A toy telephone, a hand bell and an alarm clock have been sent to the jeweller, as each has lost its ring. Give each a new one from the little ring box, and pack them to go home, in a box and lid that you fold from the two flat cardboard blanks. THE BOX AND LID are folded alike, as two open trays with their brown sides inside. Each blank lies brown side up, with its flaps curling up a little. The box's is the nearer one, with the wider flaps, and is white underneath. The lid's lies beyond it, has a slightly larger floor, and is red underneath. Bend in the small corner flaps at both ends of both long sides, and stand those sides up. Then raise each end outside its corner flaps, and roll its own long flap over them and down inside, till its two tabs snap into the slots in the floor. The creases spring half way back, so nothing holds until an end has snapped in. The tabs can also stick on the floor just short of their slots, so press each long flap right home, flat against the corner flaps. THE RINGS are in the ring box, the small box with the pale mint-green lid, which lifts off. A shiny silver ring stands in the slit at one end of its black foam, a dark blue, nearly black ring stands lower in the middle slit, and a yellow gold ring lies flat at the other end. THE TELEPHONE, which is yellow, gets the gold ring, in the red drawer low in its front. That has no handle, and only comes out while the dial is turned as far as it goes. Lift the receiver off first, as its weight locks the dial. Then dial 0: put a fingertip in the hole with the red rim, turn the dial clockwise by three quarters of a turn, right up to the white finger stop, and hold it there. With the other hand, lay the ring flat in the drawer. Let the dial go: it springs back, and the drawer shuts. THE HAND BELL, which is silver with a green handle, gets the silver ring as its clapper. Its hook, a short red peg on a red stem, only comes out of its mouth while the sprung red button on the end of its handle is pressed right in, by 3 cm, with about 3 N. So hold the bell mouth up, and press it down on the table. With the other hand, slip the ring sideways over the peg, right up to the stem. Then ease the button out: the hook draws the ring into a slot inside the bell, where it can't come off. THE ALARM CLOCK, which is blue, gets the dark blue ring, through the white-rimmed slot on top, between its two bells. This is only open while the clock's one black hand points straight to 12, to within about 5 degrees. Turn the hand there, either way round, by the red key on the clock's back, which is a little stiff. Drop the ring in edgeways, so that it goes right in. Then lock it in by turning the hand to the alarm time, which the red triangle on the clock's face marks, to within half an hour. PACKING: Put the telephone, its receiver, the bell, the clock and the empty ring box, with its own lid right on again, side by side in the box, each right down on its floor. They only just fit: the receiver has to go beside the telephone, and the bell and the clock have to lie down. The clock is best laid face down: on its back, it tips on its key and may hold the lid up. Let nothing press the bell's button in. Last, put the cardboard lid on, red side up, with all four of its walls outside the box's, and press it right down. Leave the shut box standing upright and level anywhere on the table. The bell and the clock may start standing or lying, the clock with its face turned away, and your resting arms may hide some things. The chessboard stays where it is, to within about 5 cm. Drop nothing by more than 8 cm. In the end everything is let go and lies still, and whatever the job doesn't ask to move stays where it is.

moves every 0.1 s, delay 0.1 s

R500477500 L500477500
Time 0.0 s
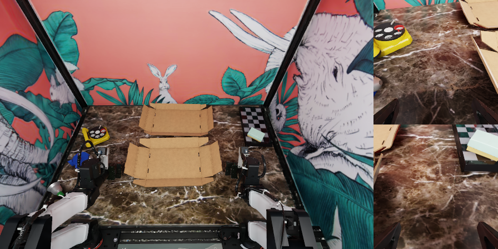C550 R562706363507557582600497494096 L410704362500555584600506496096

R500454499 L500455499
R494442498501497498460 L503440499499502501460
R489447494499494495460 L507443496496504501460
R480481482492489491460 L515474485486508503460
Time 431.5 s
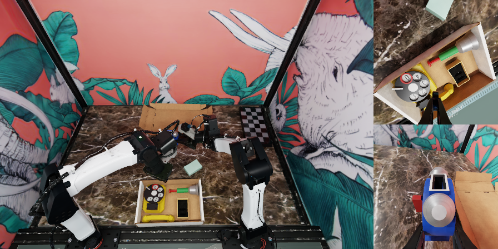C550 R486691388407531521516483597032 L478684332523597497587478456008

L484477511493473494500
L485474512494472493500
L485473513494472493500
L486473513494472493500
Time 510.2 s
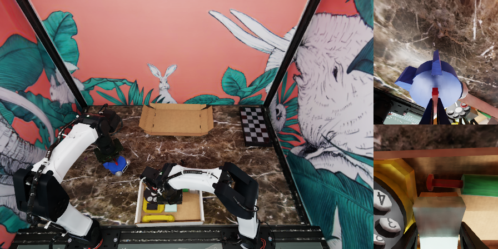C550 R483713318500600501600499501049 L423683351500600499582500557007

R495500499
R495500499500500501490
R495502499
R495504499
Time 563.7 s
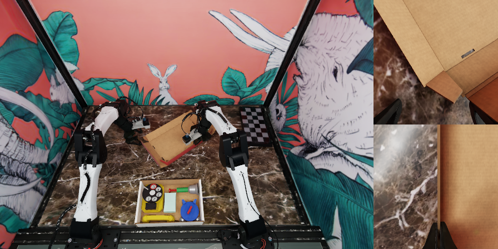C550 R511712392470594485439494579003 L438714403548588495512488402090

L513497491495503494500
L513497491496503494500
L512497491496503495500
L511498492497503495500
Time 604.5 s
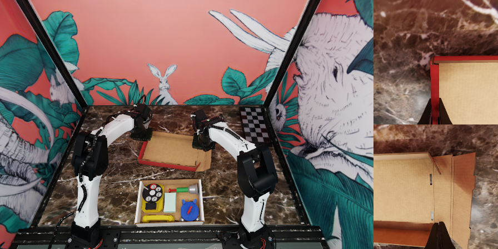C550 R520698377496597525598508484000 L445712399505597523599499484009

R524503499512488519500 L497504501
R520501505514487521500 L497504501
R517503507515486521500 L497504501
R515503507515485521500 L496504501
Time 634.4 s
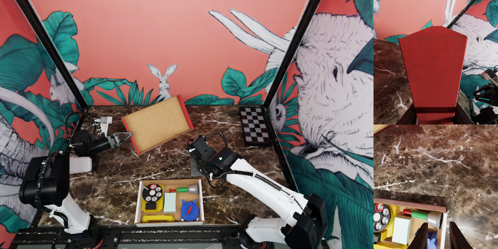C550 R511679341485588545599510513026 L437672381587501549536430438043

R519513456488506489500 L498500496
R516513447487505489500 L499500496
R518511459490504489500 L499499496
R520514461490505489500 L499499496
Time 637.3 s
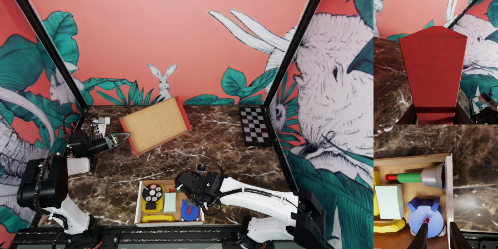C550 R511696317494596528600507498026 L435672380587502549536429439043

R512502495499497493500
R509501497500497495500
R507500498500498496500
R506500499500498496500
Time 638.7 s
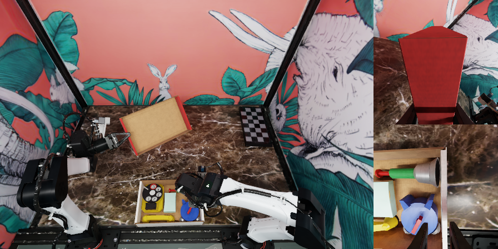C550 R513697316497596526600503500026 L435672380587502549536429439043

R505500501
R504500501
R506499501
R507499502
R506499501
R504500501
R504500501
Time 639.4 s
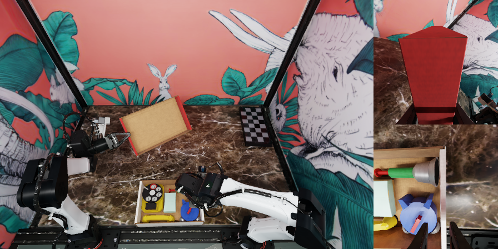C550 R513697315497597526600503500026 L435672380587502549536429439043

R504500501
R504500501
R504500501
R504500501
R503500501
R503500501
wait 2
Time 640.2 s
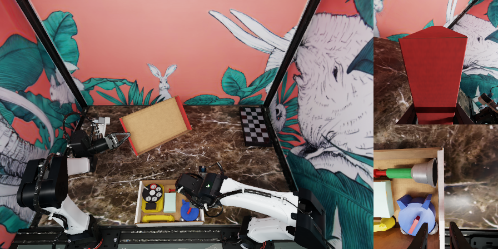C550 R514697316499596527600501500026 L435672380587502549536429439043

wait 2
R501508500
R501515500
R500519500
R497517502
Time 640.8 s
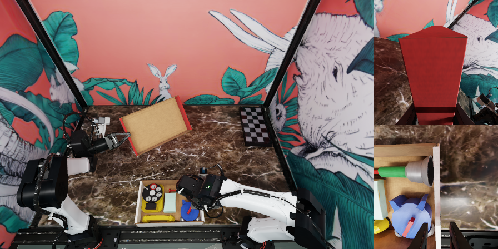C550 R516700315501597526600498501026 L435672380587502549536429439043

R494514503
R493509504501500503500
R493508504
R494508503
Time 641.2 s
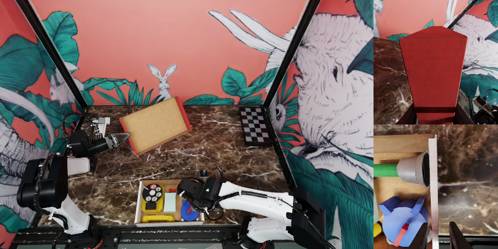C550 R516704315501596526600499501026 L435672380587502549536429439043

R495511503
R496511502
R495511503
R495507503
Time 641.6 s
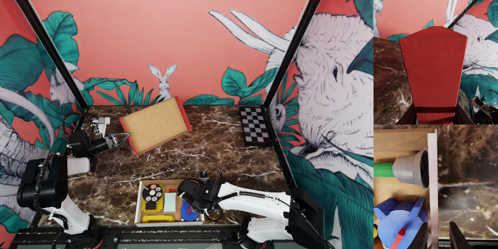C550 R516706315501596526600499501026 L435672380587502549536429439043

R495504503
R495502503
R496502502
R497502502
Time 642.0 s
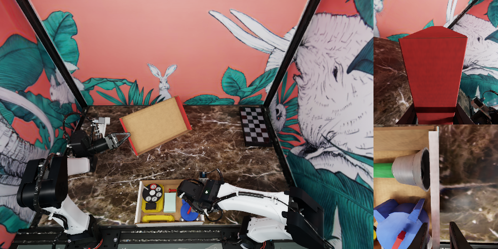C550 R516707315500596527600499502026 L435672380587502549536429439043

R497502502
R497502502
R497502502
R497502502
R497502502
R498502501
R498501501
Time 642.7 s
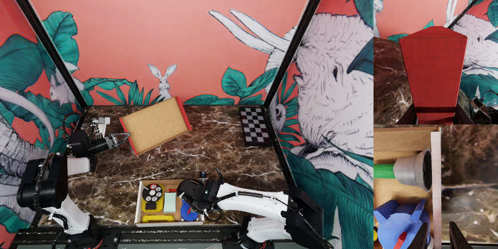C550 R515708315500596527600500502026 L435672380587502549536429439043

R499501500
hold
R499500500499500500474 L500500500514500507490
R500501500499500500474 L500500500527500515490
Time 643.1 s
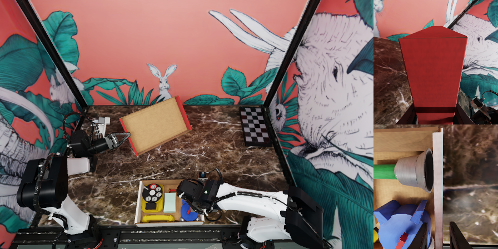C550 R515708315500596527600500502017 L435672380587502549536430438043

R500500499499500500491 L500500500539500521490
R499500499500501501492 L500500500545500525490
R499500499500501501492 L500500500548500527490
R500500500500501500492 L500500501550500528490
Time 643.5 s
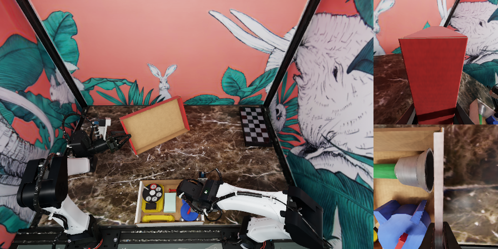C550 R515708315500596527600500502009 L435672380587502549546461420043

L500500501550500528490
L499501501550500528490
L500501501550500528490
L500501501550500528490
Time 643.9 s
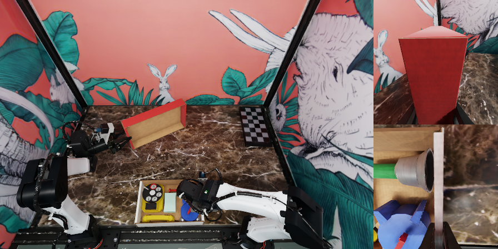C550 R515708315500596527600500502009 L436672380587502549549515414043

L500501501550500528490
L499500501550500528490
L499500501549500528490
L500500501549500527490
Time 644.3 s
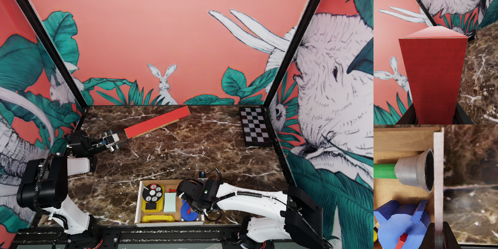C550 R515708315500596527600500502009 L436672380587502550537565433043

L500501501549499527490
L499501501549499527490
L499502501535499520490
L499502502521499512490
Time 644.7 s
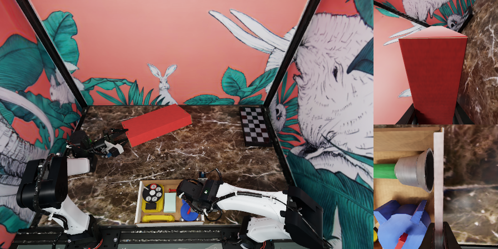C550 R515708315500596527600500502009 L436672379587501550515595472043

L499502502510499506490
L499502502504499503490
L499502502
L499502502
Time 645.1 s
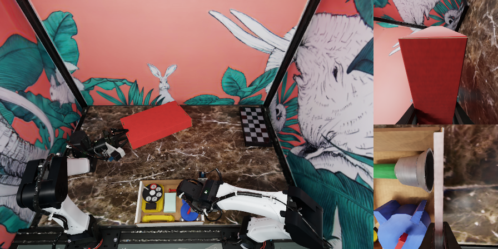C550 R515708315500596527600500502009 L436672379587501550507599485043

L499502502
L499502502
L500502502
L500502501
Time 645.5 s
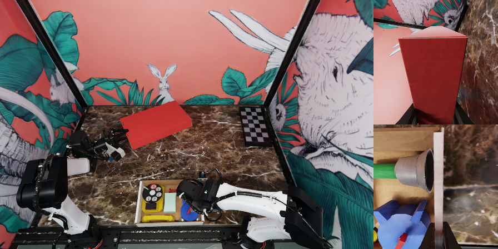C550 R515708315500596527600499502009 L436672379587501550507599486043

hold
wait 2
R502495508
R505490516
R507489528499501501492
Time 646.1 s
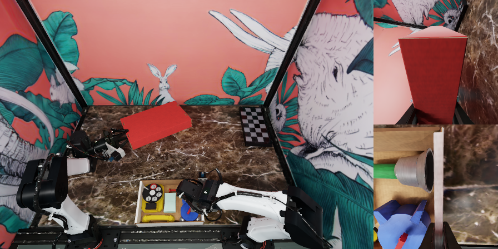C550 R515708316500596527600499502009 L436672379587501550507599485043

R507488536500503501492
R507489540500503501492
R505490542501502502492
R504490543501501503492
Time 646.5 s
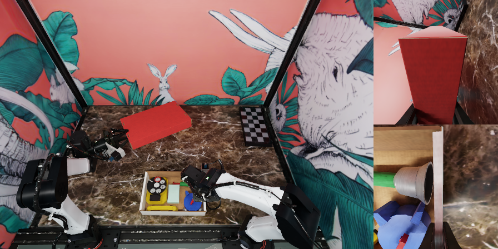C550 R519707325503597524600497497009 L436672379586501550507599485043

R504490544501501503492
R503489544501499503492
R504489544502498503492
R504490545502496503492
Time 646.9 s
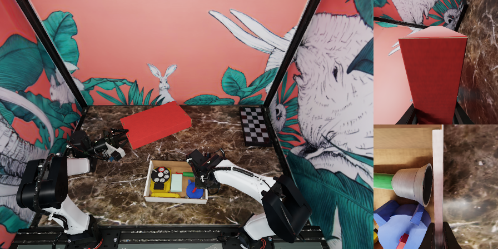C550 R522708337504598521600497494009 L436672379586501550507599485043

R504489545503495503492
R504489546503495503492
R504489547504495503492
R505489548504494503492
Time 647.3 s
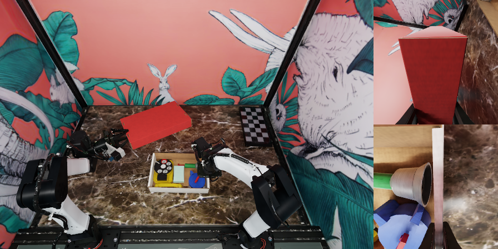C550 R524708347504598519600497496009 L436672379586501550507599485043

R505489549505493503492
R505488550505492503492
R506489551506491503492
R506488552507491503492
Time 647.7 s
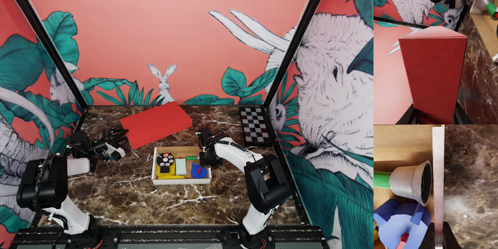C550 R527708361502599517600497502009 L436672379586501550507599485043

R506489552507490503492
R506489553508490503492
R506489555508489503492
R507488555509489503492
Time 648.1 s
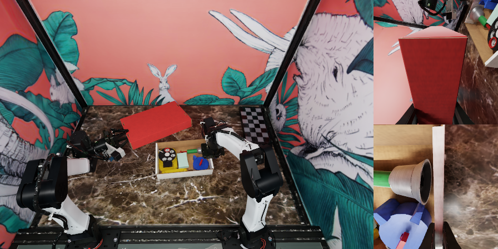C550 R529708372500599516599499510009 L436672379586501550507599485043

R507488557510488503492
R508488557510488503492
R508488559511487502492
R508488560512486503492
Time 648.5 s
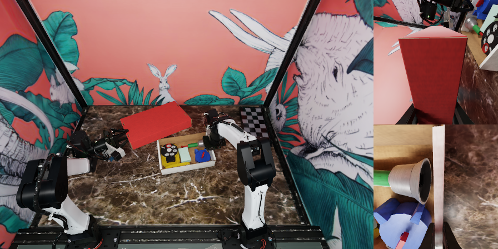C550 R531708383497599515598500519009 L436672379586501550507599485043

R507488559512486503492
R504488548512489503492
R504489545511489503492
R503489543511490503492
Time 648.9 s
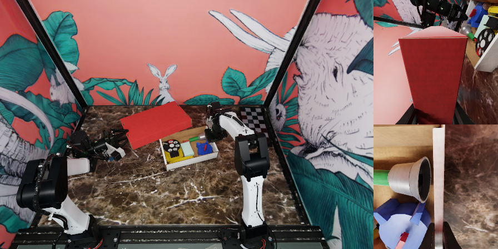C550 R534708394496599516596500527009 L436672379586501550507599485043

R503488544511489503492
R503489538511491503492
R500491527511492503492
R498493518510492503492
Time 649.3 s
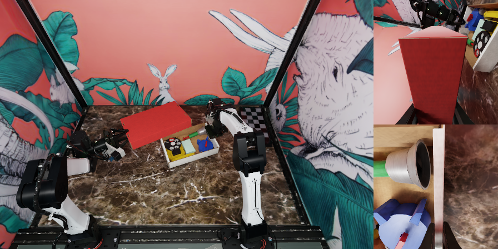C550 R535708400494598517594500533009 L436672379586501550507599485043

R498495515510492503492
R498495515510492503492
R497497513510491503492
R496498510509491503492
